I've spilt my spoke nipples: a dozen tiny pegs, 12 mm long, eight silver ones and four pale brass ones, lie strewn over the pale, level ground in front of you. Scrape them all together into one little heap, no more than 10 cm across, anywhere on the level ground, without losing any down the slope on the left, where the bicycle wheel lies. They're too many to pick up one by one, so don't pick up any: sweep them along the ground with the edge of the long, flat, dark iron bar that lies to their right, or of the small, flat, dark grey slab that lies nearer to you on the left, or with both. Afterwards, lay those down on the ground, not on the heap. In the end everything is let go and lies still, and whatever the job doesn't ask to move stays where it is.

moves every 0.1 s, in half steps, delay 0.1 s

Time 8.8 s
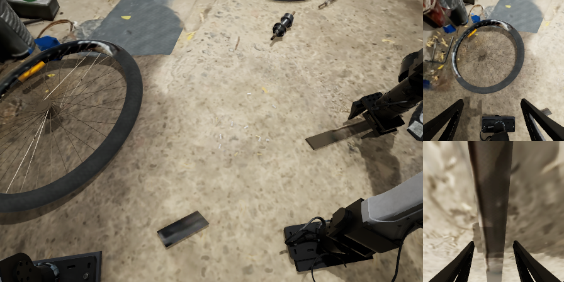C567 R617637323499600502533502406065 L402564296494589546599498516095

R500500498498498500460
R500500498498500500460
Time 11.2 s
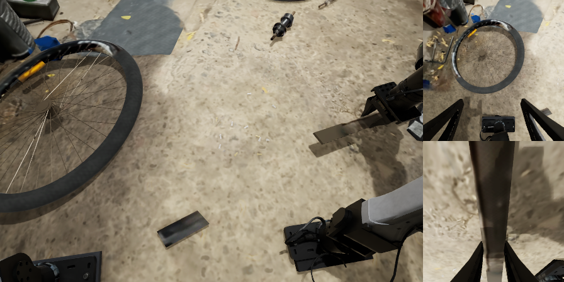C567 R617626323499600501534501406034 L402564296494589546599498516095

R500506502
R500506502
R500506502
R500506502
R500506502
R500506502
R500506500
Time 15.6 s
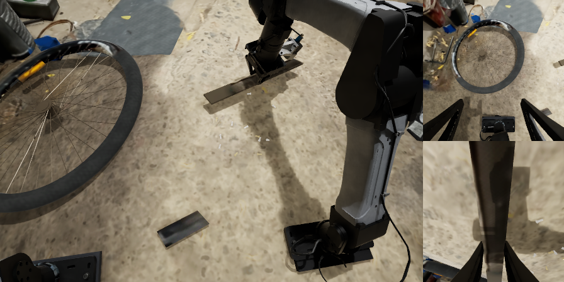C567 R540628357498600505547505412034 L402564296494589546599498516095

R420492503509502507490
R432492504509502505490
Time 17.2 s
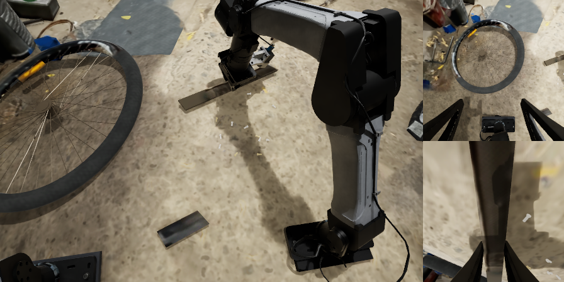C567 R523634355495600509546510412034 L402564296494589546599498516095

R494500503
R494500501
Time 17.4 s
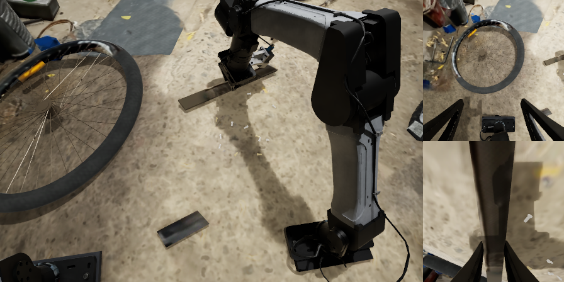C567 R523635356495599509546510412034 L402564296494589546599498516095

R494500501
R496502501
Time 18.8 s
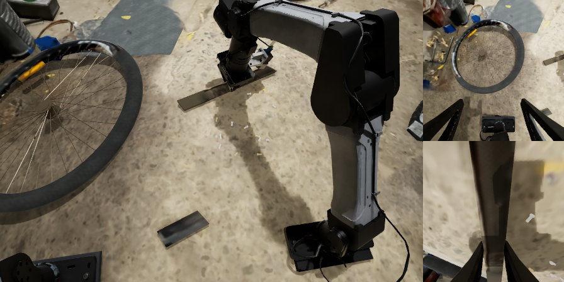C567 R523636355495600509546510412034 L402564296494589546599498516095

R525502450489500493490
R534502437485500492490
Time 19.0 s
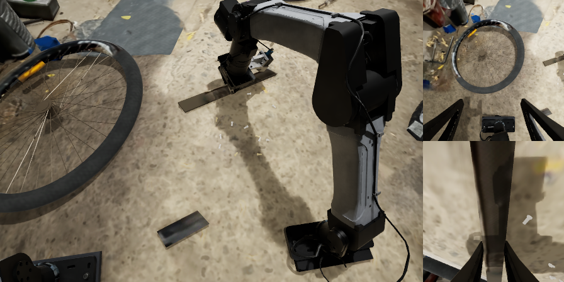C567 R523637354495599509545510411034 L402564296494589546599498516095

R538502428481500491490
R541502419481498491490
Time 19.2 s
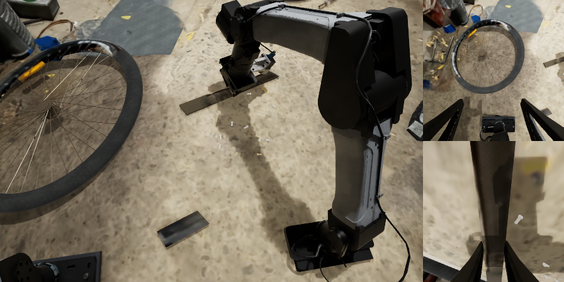C567 R525637351496600508545509411034 L402564296494589546599498516095

R544502413483498492490
R547502406485498494490
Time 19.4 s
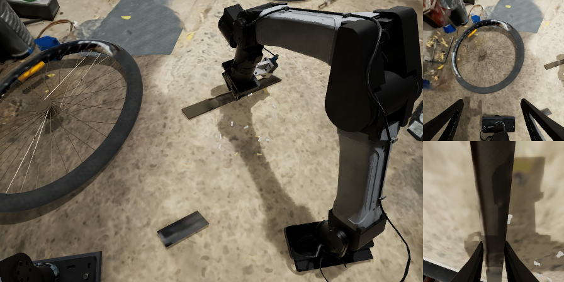C567 R527637347497600507545507411034 L402564296494589546599498516095

R547502406487498494490
R544500413491498495490
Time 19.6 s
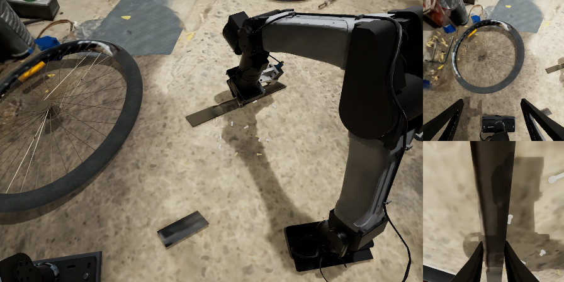C567 R530637341498600504545505411034 L402564296494589546599498516095

R541500417492498497490
R541500419494498497490
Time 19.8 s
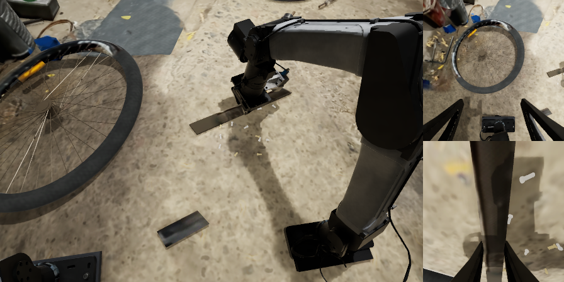C567 R533637335498600504545504411034 L402564296494589546599498516095

R541500419494498497490
R541500419494498497490
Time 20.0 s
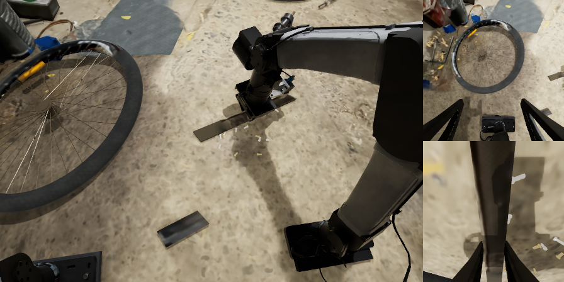C567 R536637330498600504545504411034 L402564296494589546599498516095

R541502417492498497490
R539500422494496497490
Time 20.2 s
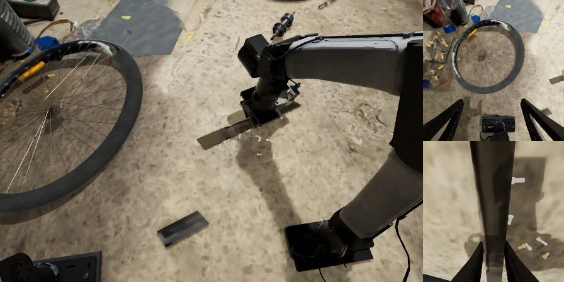C567 R539637324498600504545504411034 L402564296494589546599498516095

R539500422494496497490
R538500424494496497490
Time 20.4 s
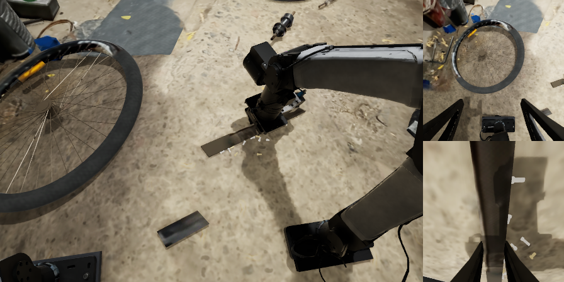C567 R541637319499600504545504411034 L402564296494589546599498516095

R536500426494498497490
R520488459494498497490
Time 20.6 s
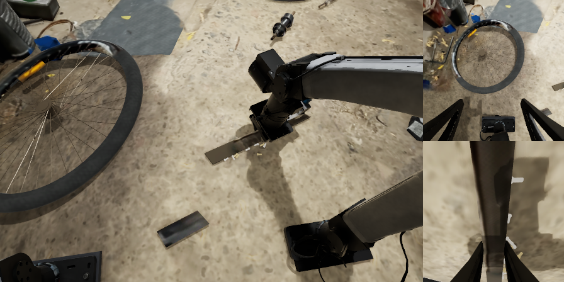C567 R544637314499600503545504411034 L402564296494589546599498516095

R503474494494498499490
R494458515496496499490
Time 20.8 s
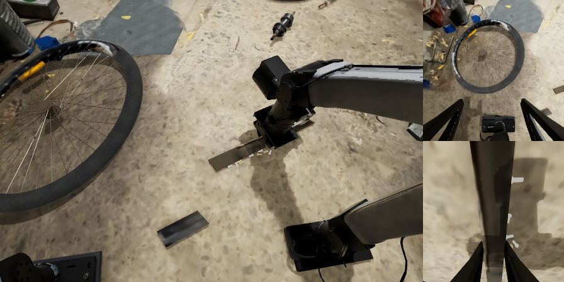C567 R546637310500600502545502410034 L402564296494589546599498516095

R492442527498494500490
R510454529498484500490
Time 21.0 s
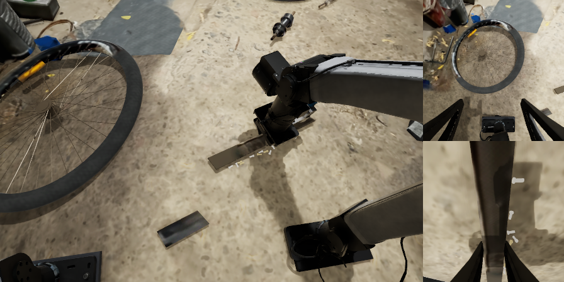C567 R545634312499600503545503411034 L402564296494589546599498516095

R535470521494474497490
R563486519491460495490
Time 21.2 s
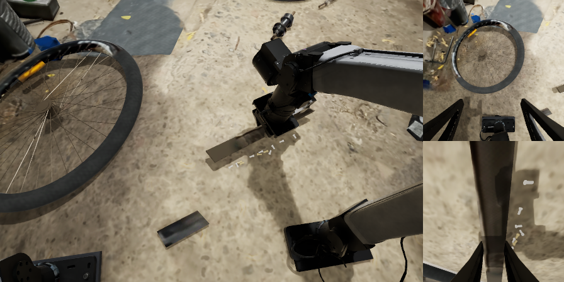C567 R544630316498600505548505412034 L402564296494589546599498516095

R578492523491450495490
R581494529494440497490
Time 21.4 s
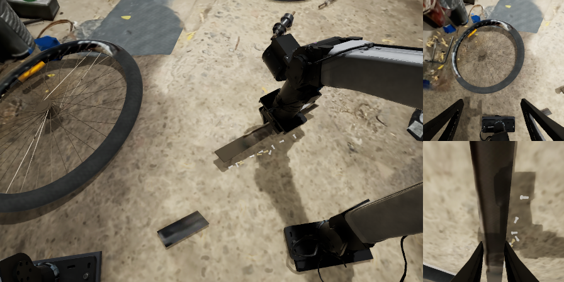C567 R550629317499600503554504416034 L402564296494589546599498516095

R579494531494434499490
R579494529496432499490
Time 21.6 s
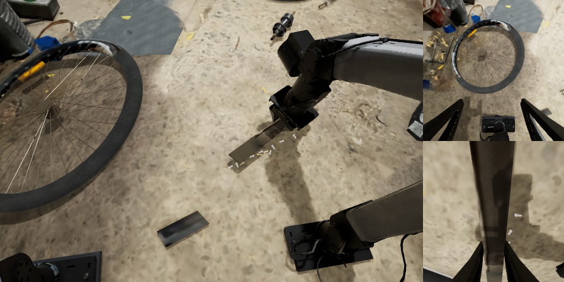C567 R556629320499600503563503423034 L402564296494589546599498516095

R581494527496430499490
R582494521496430501490
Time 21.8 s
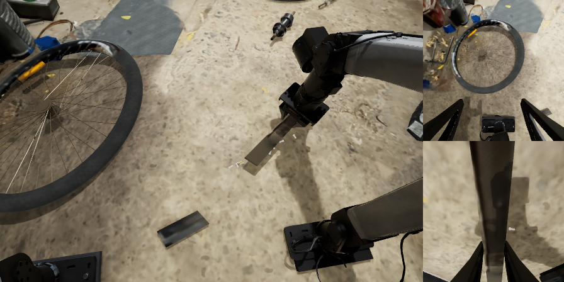C567 R563629322499600502573502432034 L402564296494589546599498516095

R581494519496432501490
R556494512496446501490
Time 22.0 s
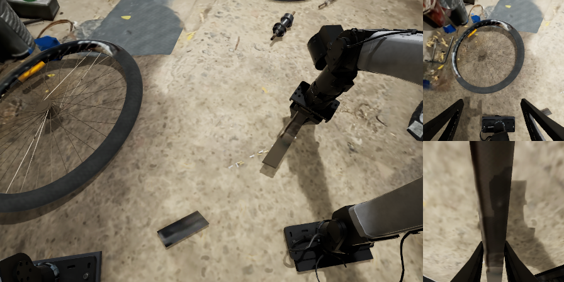C567 R570629324499600502582502443034 L402564296494589546599498516095

R548498507496448501490
R543500506496450501490
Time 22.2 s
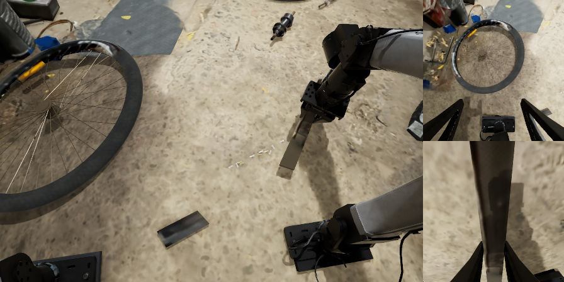C567 R576629325499600502588502453034 L402564296494589546599498516095

R537502505494456503490
R525512507496458503490
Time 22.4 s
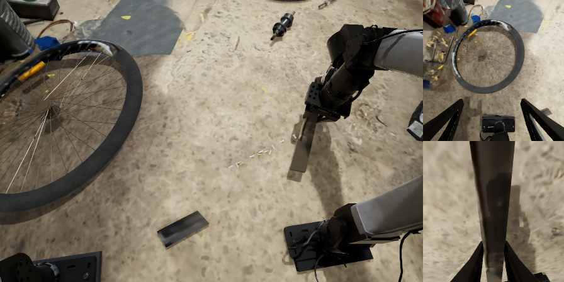C567 R578629325499600501593501463034 L402564296494589546599498516095

R509520507496460503490
R499524506498462502490
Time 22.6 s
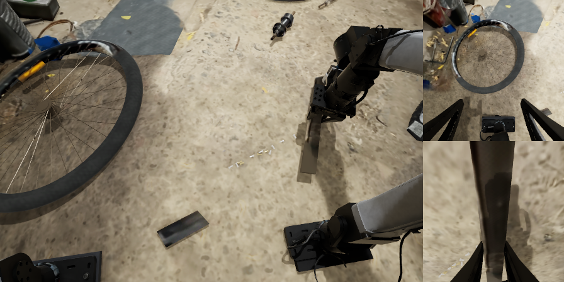C567 R581630325499600500596501471034 L402564296494589546599498516095

R499524504498468502490
R498524500498474502490
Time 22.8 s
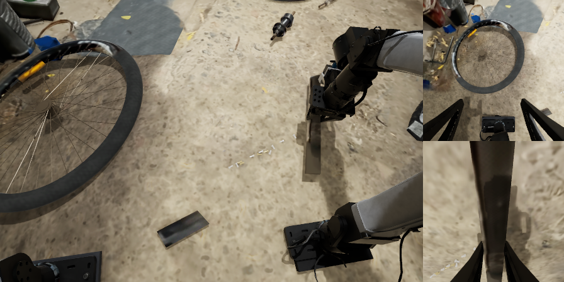C567 R581631326499600501598501479034 L402564296494589546599498516095

R495524497496478503490
R493526495494480503490
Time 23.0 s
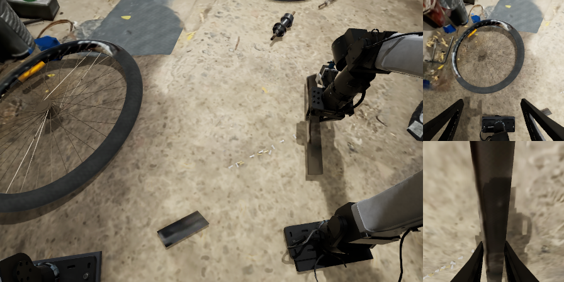C567 R581633326499600502599501485034 L402564296494589546599498516095

R491526495494480503490
R491524495496482503490
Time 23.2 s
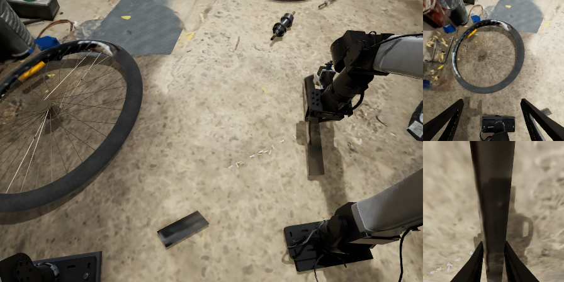C567 R581634326499600501599501489034 L402564296494589546599498516095

R493518493496486503490
R495512495496490503490
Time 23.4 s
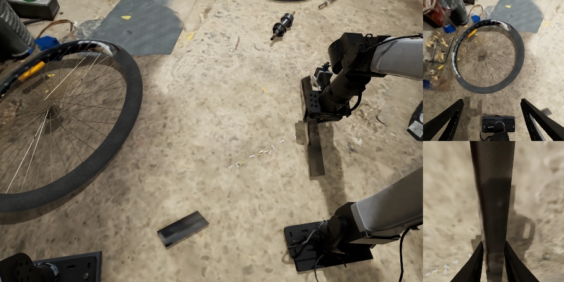C567 R581635326499600501600501492034 L402564296494589546599498516095

R495508495496494503490
R495508495496496503490
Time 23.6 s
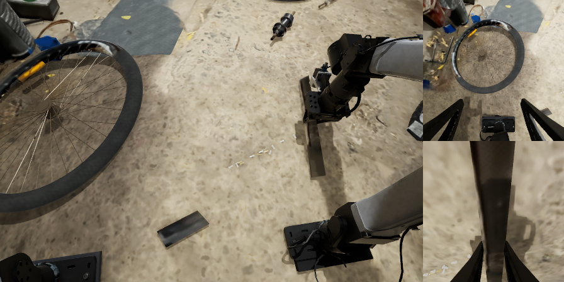C567 R581635326499600501600501494034 L402564296494589546599498516095

R495508495494496503490
R495508493494496503490
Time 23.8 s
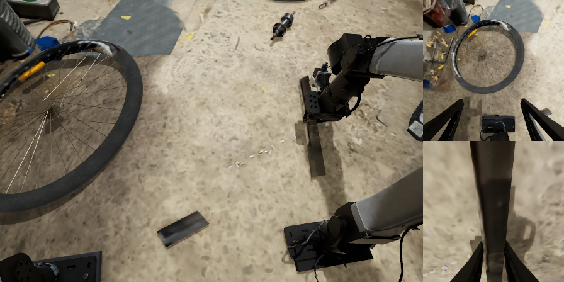C567 R581636326499600502600501495034 L402564296494589546599498516095

R495506495
R495500497
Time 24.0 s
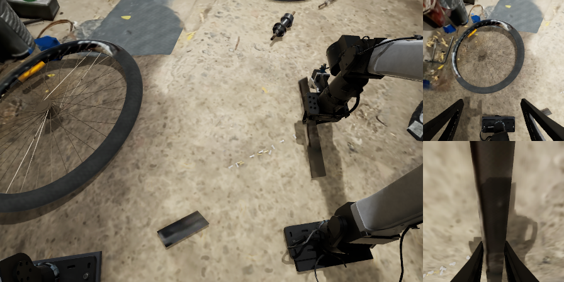C567 R581637326499600500600501496034 L402564296494589546599498516095

R495498497
R497498496
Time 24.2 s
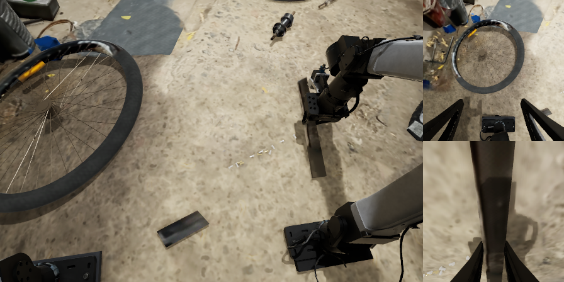C567 R581637326499600500600501496034 L402564296494589546599498516095

hold
hold
